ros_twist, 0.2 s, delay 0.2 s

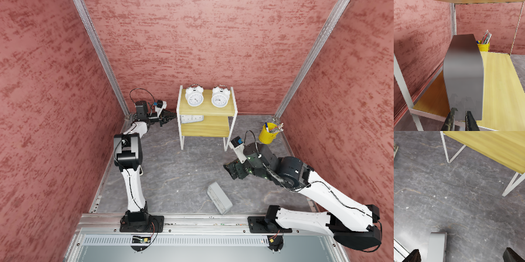R 187 -98 287, 56 43 -71, 58 -81 -3, 76. L 525 185 217, 24 -97 -5, -97 -24 -1, 9. Camera -138 66 881, 64 -2 -77, 0 -100 2

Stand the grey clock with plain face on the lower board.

right_twist: {linear: {x: -0.123, y: 0.005, z: -0.092}, angular: {x: 0.04, y: 0.02, z: -0.08}}
right_gripper: {position: 0.076}
left_twist: {linear: {x: 0.018, y: -0.064, z: 0.000}, angular: {x: 0.01, y: 0.01, z: -0.01}}
left_gripper: {position: 0.010}
